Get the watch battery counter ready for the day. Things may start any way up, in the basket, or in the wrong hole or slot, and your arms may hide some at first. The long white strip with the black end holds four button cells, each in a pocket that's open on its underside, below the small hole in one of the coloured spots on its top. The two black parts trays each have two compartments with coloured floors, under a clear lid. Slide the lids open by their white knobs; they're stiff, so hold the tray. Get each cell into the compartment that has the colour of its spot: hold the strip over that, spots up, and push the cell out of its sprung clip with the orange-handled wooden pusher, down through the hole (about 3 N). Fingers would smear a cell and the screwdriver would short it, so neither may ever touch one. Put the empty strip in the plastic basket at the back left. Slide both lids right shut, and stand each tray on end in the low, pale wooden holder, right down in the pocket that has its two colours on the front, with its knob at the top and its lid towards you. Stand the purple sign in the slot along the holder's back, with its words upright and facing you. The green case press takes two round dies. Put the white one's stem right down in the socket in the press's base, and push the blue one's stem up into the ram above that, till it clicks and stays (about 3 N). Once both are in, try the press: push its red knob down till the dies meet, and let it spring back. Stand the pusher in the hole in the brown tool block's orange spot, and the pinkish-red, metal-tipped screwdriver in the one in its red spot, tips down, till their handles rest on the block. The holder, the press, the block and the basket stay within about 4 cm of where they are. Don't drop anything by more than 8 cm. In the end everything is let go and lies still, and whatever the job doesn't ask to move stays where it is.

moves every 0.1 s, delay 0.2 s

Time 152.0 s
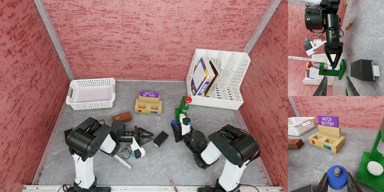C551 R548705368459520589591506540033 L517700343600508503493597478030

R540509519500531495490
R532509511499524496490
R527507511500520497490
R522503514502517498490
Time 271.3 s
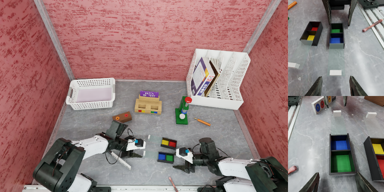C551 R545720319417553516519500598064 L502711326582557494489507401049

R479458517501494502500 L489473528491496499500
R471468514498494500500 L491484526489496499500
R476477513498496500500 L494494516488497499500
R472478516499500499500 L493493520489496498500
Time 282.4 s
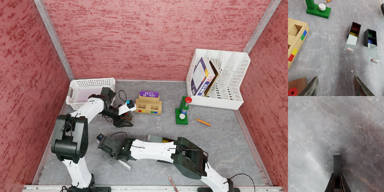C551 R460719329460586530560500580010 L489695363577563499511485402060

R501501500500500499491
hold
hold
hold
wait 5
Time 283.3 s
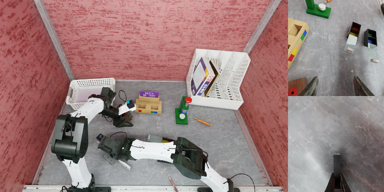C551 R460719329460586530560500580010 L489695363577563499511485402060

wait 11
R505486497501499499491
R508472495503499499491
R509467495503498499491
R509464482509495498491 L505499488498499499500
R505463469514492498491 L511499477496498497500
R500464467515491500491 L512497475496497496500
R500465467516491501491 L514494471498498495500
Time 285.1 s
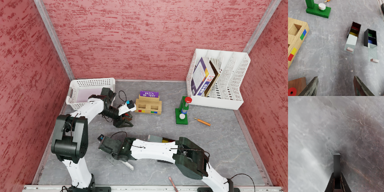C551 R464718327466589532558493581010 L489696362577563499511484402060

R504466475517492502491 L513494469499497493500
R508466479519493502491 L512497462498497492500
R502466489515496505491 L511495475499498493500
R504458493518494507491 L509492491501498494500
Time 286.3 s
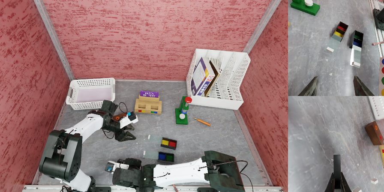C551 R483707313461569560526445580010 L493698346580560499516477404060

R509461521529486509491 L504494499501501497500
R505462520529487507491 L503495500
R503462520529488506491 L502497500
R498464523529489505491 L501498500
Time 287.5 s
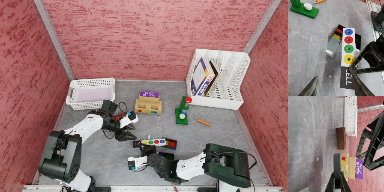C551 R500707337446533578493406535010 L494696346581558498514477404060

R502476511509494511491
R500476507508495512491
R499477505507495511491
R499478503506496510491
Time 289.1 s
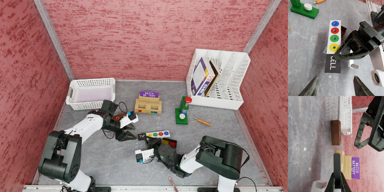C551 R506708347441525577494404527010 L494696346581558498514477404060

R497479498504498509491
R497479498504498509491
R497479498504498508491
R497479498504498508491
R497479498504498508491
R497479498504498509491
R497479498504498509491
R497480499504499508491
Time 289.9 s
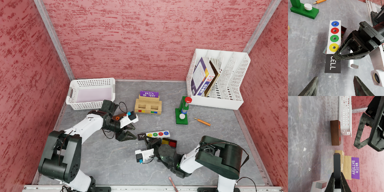C551 R506708347441525577494404527010 L494696346581558498514477404060

R497480499504499508491
R497480499504499508491
R497480499504499508491
R497481499504499508491
R497481499504499507491
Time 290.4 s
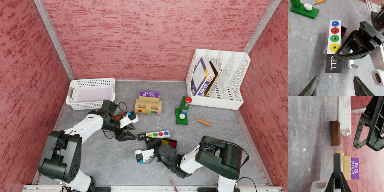C551 R506707347441524577495404526010 L494696346581558498514477404060

R497481499504499507491
R498482499503499507491
R498482499503499507491
R498482499503499507491
R497482499503499507491
R497482499504499507491
R498482499504499507491
R497482499503499507491
R498482499503499507491
R498482499503499507491
R498482499503499507491
R498482499503499507491
R498482499503499507491 L507508505499501497500
R498482499503499507491 L512514508498501495500
R498482499503499507491 L512516508497501495500
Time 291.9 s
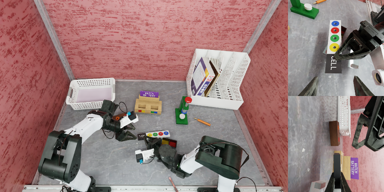C551 R506707347440524577495404526010 L494696346582558498514478404060

R497483499503499507491 L511519505496501496500
R497483500503499506491 L510518502497501497500
R498486500503500505491 L509519499497501497500
R498490500502500504491 L507518498496500498500
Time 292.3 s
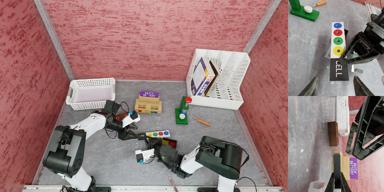C551 R506706346440522577497403525010 L498699348584555497512477403060

R499491500502500503491 L505516497497500498500
R499493500 L505514496
R499494500 L505514494
R499495499 L506515493497500500500
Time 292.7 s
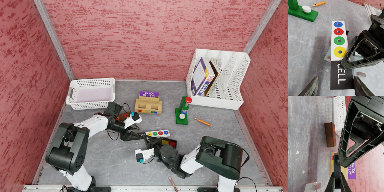C551 R506704347439519577499403524010 L500702348585553496511476404060

R499495499 L506515493497500500500
R499495499 L503513495497500501500
R500495500 L501511497497499501500
R500495500 L499511499497499501500
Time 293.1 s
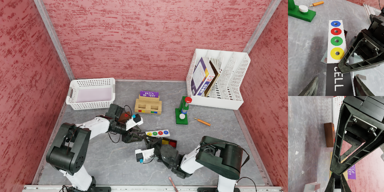C551 R505704347439519577500403524010 L502703346585552496510476403060

R499495500 L499511498497499501500
R499495499 L499511497497499501500
R499496499 L498511497497500501500
R499495499 L498511497497500502500
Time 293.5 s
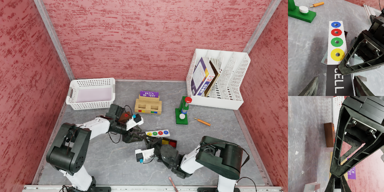C551 R505704347439519577500403524010 L502703347586551496510476403060

R500495500 L498510497497500502500
R500495500 L498510497497500501500
R500496500 L498510497497500501500
R499495499 L498510497497500502500
R499495499 L498510497497500502500
R499496499 L498510497497500502500
R500495500 L498510497497500501500
R500495500 L498510497497500501500
R500496500 L499510497497500501500
R499496499 L499508497
R499496499 L498508497
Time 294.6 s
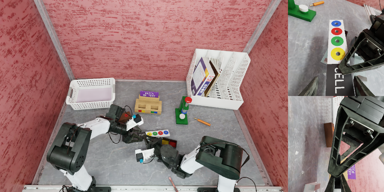C551 R505704347439519577500403524010 L502704347586551496510475404060

R499496500 L499508497
R500496500 L499508497
R499496500 L498508497
R499495499 L499508497
R499496499 L498508497
R499496500 L499508497
R500496500 L499508497
R499496500 L499508497
R499496499 L498508497
R499496499 L499508497
R499496500 L499507498
R500496500 L499505499
R500496500 L499504499
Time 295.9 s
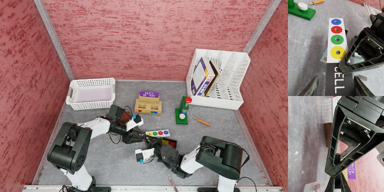C551 R505704347439519577500403524010 L502705346585552495510474404060

R499496499 L499504499
R499496500 L499504499
R499496500 L499504499
R499496500 L499504499
R499496499 L499504499
R499496500 L499504499
R499496500 L499504499
R500496500 L499503499
R499496499
R499496500
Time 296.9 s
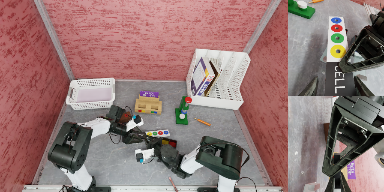C551 R505704347439518577500403523010 L502706346585552495511473404060

R499496500
R500496500 L497497499501500502500
R499496499 L495494497502500504500
R499496499 L496488499503499505500
R500496500 L498480502504499507500
R500496500 L499481504504499505500
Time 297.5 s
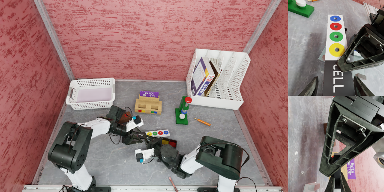C551 R505704347439518577500403523010 L502706345585553494511472404060

R500496500 L500486505504499504500
R499496499 L499492503502499503500
R500496500 L498494503502499503500
R499496500 L499493503502499502500
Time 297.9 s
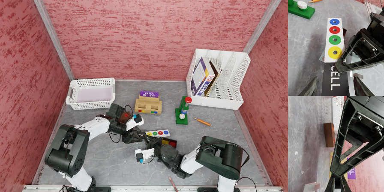C551 R505704347439518577500403523010 L502703345583555495512474404060

R499496500 L499493504503499502500
R499496499 L500492504503500502500
R499496499 L500493504503499502500
R500496500 L500492504504499502500
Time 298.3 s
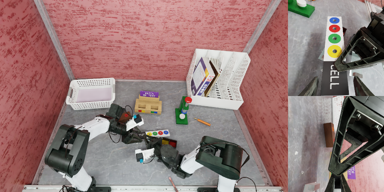C551 R505704347439518577500403523010 L501703345583556495512473404060

R500496500 L500492505504500502500
R500496500 L500492505504500501500
R499496499 L500492505504500501500
R500496500 L500492505504499501500
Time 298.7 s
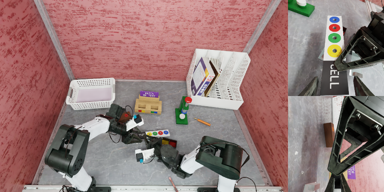C551 R505704347439518577500403523010 L501703345582556495512474404060

R500496500 L500492505504499501500
R500496500 L500492505504499501500
R499496499 L500492505504499501500
R499496499 L500492505504499501500
R500496500 L500492505503500501500
R500496500 L501494504
R500496500 L501497502
R500496500
R500496500
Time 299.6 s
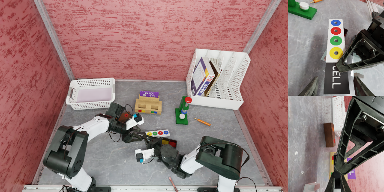C551 R505704347439518577500403523010 L501701346582557497513477404060

R500496500
R499496500
R500496500
R499497500
R499496500
R499496500
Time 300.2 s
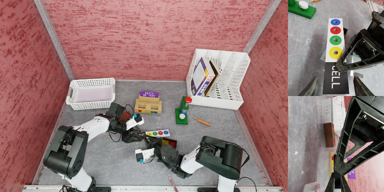C551 R505704347439518577500403523010 L501702346582557496513476404060

R500497500
R500497500
R499497499
R499497499 L501500500500500500460
R500497500 L502501500500500500460
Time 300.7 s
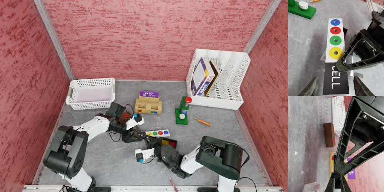C551 R505703347439518577500403523010 L501701346582557496512476404060

R500497500 L501501500500499500460
R500497500 L501501501500499500463
R500497500 L501501501500499500463
R500497500 L501501501500499500463
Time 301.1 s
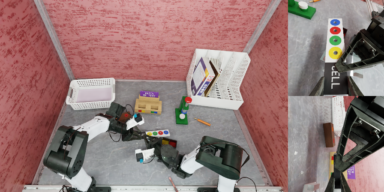C551 R505703347439518577501403523010 L501701346582557496512476404038

R499497500
R499497499
R499497500
R499497500
R500497500
R499497500
R499497500
R499497500
R499497500
R499497500
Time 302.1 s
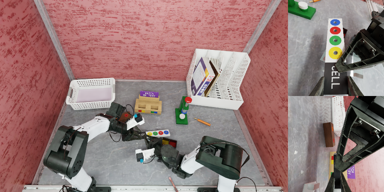C551 R506703347439518577501403523010 L502701346582557496512477404038

R499497500
R499496501
R499496501
R498496501
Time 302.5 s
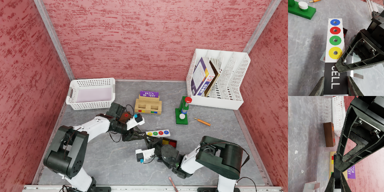C551 R506704347439518577500403523010 L502701346582557497512476404038

R498496501
R498496500
R498496501
R498496501
R498496500
R498496500
R498496501
R498496500500500501524
R498496500500500501524
R498496500500500501519
R498498500 L501498497501503499490
L501498497501503498490
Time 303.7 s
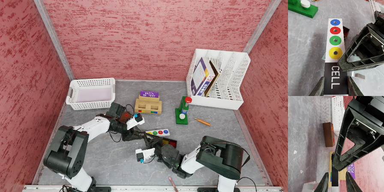C551 R506703347439518577501403523032 L501702347581559498515476404038

L501498496501503498490
R508500489 L502498497501503498490
R518501477 L502498496501503498490
R517502478 L502498496501503498490
R516497477495499504514 L501498497501503498490
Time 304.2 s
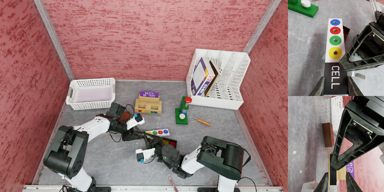C551 R507702345438517577501403523033 L501702347581559498515476404038

R515492478491498509514 L501498497501503498490
R518487474486495514508 L502498496501503498490
R518488474482493516500 L502498496501503498490
R525494480478493515500 L502498496501503498490
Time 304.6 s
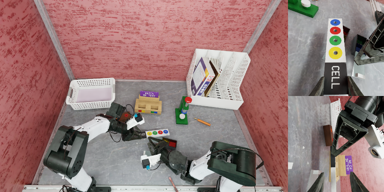C551 R512699337435515575506403525046 L501702347581559498515476404038

R532499486474494513500 L501498497501503498490
R525509492478496507500 L501498497501503498490
R526518498479498501500 L501498496501503498490
R529529503478499496500 L502498496501503498490
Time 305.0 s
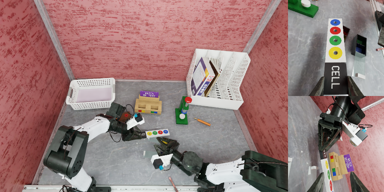C551 R521688333429509570525411538047 L501702347581559498515476404038

R539529509477502495500 L502498496501503498490
R540526512475502495500 L502498496501503498490
R536531512472500494500 L501498497501503498490
R531533512471499494500 L501498497501503498490
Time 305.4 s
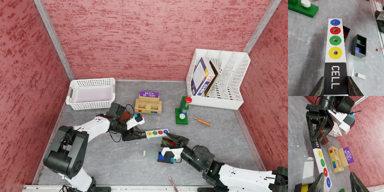C551 R531685337431513571532418547047 L501702347581559498515476404038

R528528511471498497500 L501498496500503498490
R527525509472497499500 L502498496500503498490
R528522509473498501500 L502498496500503498490
R528521507474497503500 L502498496500502498490
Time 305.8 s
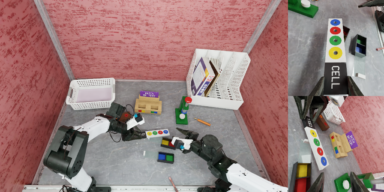C551 R545689345437529572534427560047 L501702347581559498515477404038

R528522505474496505500 L502498496
R529522504475496506500 L502498496
R517518498481494505500 L501497497
R515516500483493507500 L501497497
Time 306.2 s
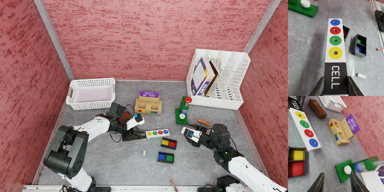C551 R558693352440541569541442570047 L501702347581559498515477404038

R518515503483493509500 L501497497
R527516511481496510500 L502497497
R519512507485495509500 L502497497
R516513504486494510500 L501497497
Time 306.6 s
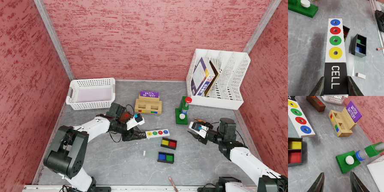C551 R568697356439548563544455578047 L501702346581559498515477404038

R518516504486494511500 L501497497
R525519508484496512500 L501497497
R519516505486496511500 L502497497
R517516502487496511500 L502497497
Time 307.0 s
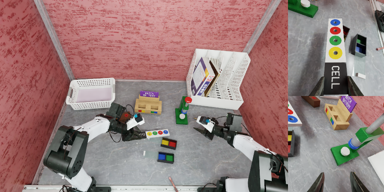C551 R578700362436550558547466581047 L501702346581559498515477404038

R519517502486496512500 L502497497
R525520505485497513500 L501497497
R517517500486497511500 L501497497
R512514499487497512500 L501497497
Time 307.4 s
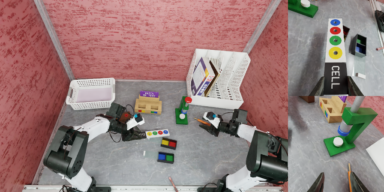C551 R588704368434552554549476584047 L501702346581559498515477404038

R508511499488497512500 L502497497
R510511502487498512500 L502497497
R509511500487499512500 L502497497
R504509497488499512500 L501497497
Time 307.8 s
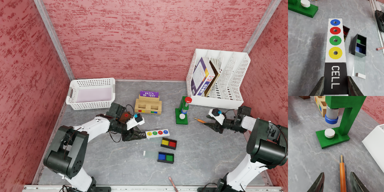C551 R596708373432553551549482585047 L501702346581559498515477404038

R501508494489499512500 L501497497
R499507493489500511500 L501497497
R498506493490500511500 L502497497
R498506493491500510500 L502497497
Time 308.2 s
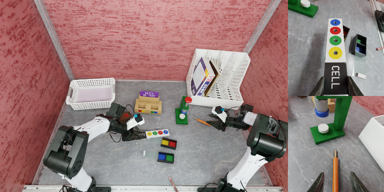C551 R601710377431553549550487586047 L501702346581559498515477404038

R498506494491499510500 L501497497
R499507494492500510500 L501497498
R498506494492500510500 L501497498
R496506492492500510500 L501498498
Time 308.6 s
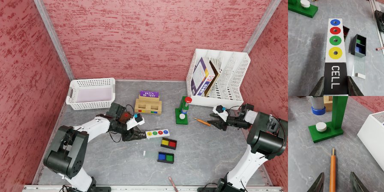C551 R603710378430553548550489586047 L501702346581559498515477404038

R494504491492500510500 L501497498
R493504491493500509500 L501498498
R493504490493500509500 L501497498
R493504490493500509500 L501497498
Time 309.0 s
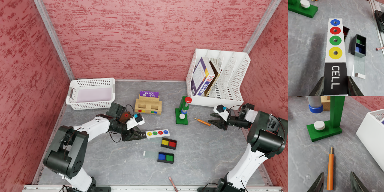C551 R604711379430554547550489586047 L501702346581558498514477404038

R493504490493500509500 L501498497
R493504490493500509500 L502498497
R493504490493500510500 L501498497
R493503491493500509500 L501497498
R494502493494500506500 L501497498
R495500495496500505500 L501497498
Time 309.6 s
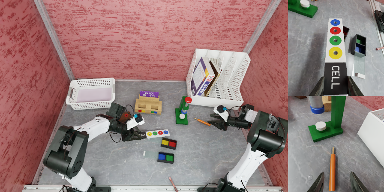C551 R603712378428552546550493586047 L501702346581558498514477404038

R496499496497500504500 L501497498
R496499496497500504500 L501497498
R496500496497500504500 L502497498
R496500496497500504500 L502497498
R497500496497500504500 L501498498
R497500496496500504500 L501498499
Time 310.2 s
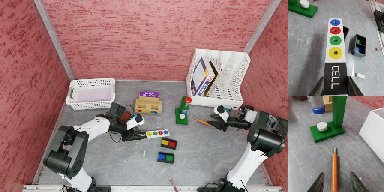C551 R603712377427551546550495586047 L502702346581558498514477404038

R497500496496500504500 L501498499
R497500496496500503500 L501498499
R496501496496500503500 L500498499
R496501496496500503500 L501498499
R496502496496500504500 L501498499
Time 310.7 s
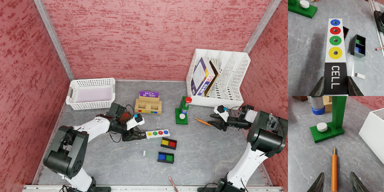C551 R603711377427551546550495586047 L502702346581558498514477404038

R497502496496500503500 L501498499
R496501496496500504500
R496501496496500503500
R497510498496500503500
R497516501496500504500
R497521502497501503500
R496519503497501503500
R496513502498501503500
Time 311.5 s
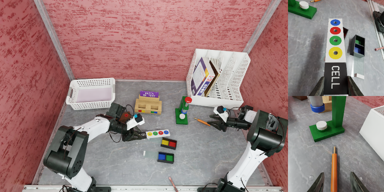C551 R603714377427551545550496586047 L502702346582557497513477404038

R495513498496501504500
R493514494495500504500
R491514492495500504500
R491514490495500504500
